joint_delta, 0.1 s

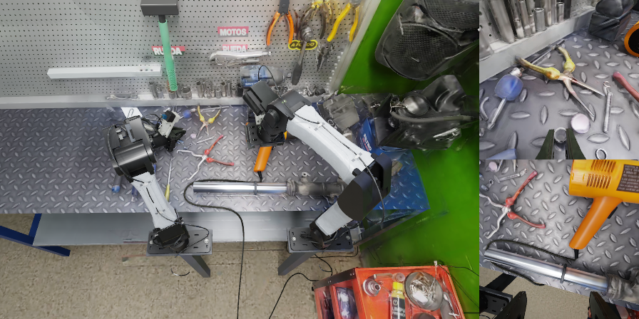R joints 38 88 86 -72 0 29, 254 -29 215, 22 18 -96, 17 -97 -14, 59. L joints 23 117 53 7 60 51, 416 248 43, 59 -69 -41, -75 -66 3, 12. Camera -196 45 949, 47 -2 -88, -2 -100 1

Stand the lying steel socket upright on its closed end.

R500500500500500500501 L501505498509498502488
